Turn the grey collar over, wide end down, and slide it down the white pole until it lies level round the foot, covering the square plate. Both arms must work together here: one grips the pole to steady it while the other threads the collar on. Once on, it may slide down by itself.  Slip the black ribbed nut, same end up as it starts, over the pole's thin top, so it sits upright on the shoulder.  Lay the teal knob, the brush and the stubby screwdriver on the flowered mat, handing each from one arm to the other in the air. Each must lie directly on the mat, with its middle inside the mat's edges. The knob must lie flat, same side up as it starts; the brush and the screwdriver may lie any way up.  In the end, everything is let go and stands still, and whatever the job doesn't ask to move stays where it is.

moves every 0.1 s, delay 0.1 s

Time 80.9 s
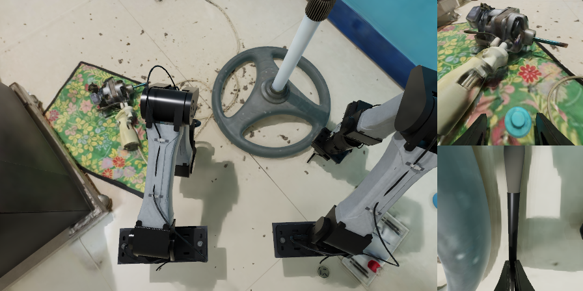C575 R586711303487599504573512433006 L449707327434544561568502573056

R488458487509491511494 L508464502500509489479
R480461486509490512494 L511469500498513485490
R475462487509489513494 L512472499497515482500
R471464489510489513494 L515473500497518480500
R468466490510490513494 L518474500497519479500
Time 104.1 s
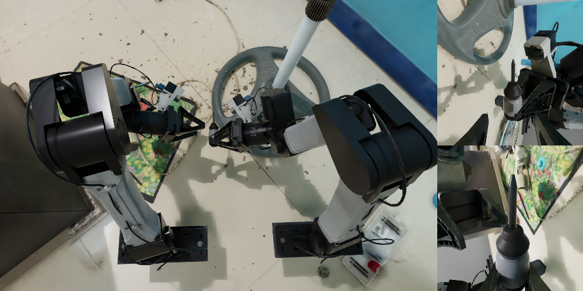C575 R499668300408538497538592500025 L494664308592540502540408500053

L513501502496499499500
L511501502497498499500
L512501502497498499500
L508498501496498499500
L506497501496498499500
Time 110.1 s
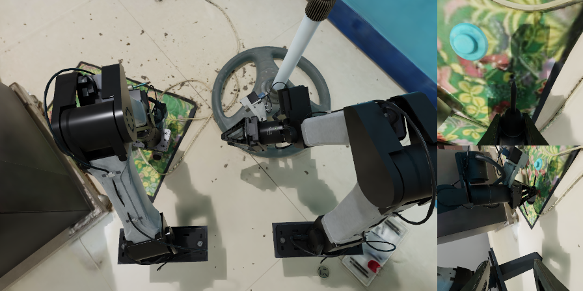C575 R508664300408538496538592500047 L457710307506600502598495484025

L492514489496497507490
L492511488495497506490
L492508489496497507490
L492507490496497507490
L492507490496497507490
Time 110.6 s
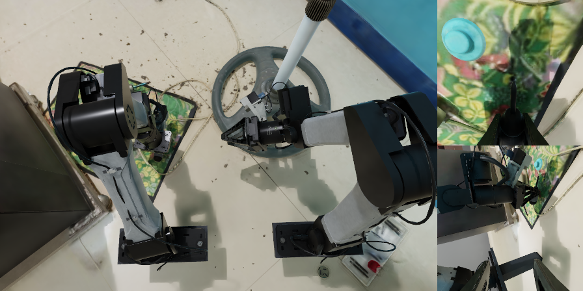C575 R508664300408538496538592500047 L457711307505600502599495484025

L491507490496497506490
L492506492497498505490
L494504494498499504490
L496502496499499503490
L498501496
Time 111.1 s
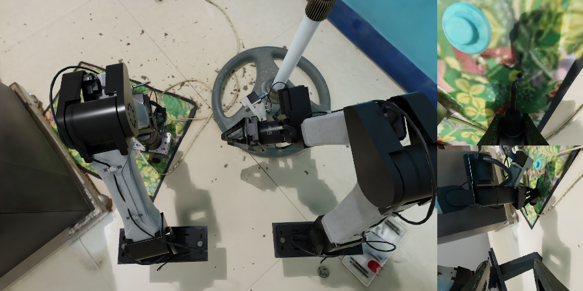C575 R508664300408538496538592500047 L456713305501600499599499486025

L500501498
hold
hold
hold
hold
L501500500500500499521
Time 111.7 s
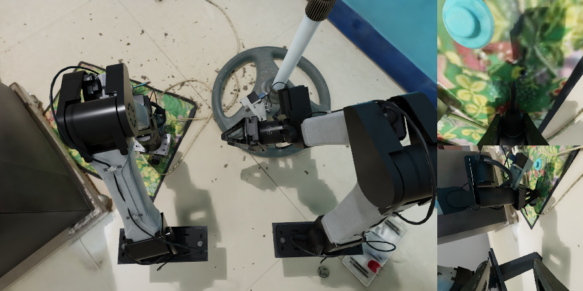C575 R508664300408538496538592500047 L455713304499600499599501486025

L501500500500500499521
L501497500500500499514
L500494500
L500487500
L500481502501500500500
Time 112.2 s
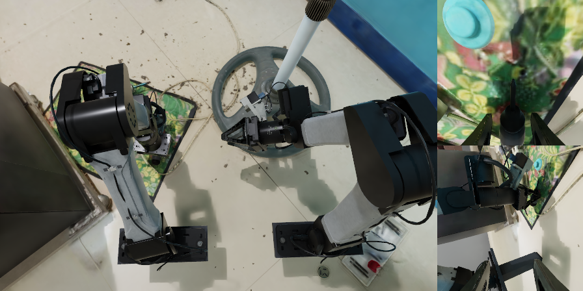C575 R508664300408538496538592500047 L455713303499600497599500486045

L499472505505498501500
L498464510509496501500
L498461509511492501500
L498460508513490500500
L499460506515487500500
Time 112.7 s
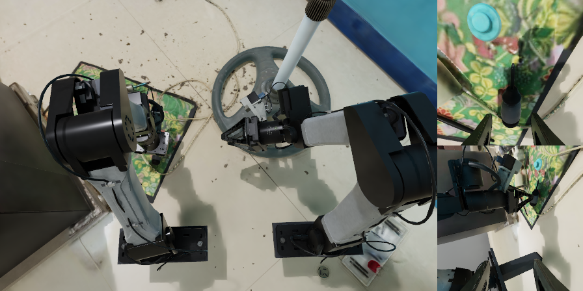C575 R508664300408538496538592500047 L455704303498600503599502490045

L499460507517485500500
L500460508519483499500
L500460507520482499500
L500461506520482498500
L499461505519482498500
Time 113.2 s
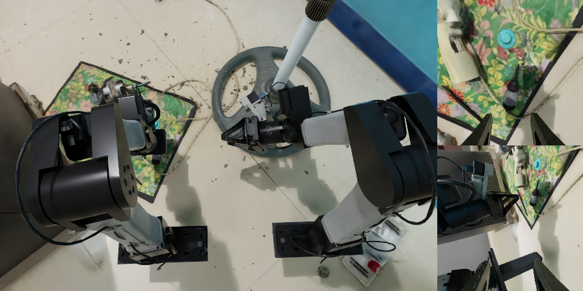C575 R508664300408538496538592500047 L455689305493596527599504511045

L499473505513487498500
L499484504508492498500
L500492503504496499500
L500494502503498499500
L500493504503499500500
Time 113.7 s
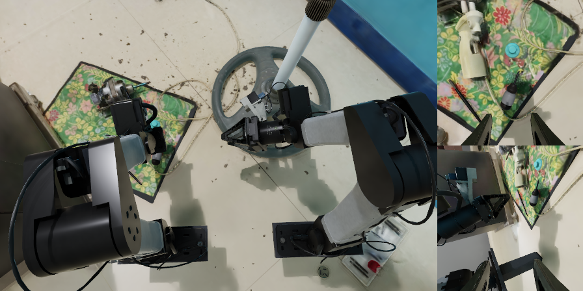C575 R508664300408538496538592500047 L455684305491593534597501522045

L500492504503499500500
L500494503
L500496502
hold
hold
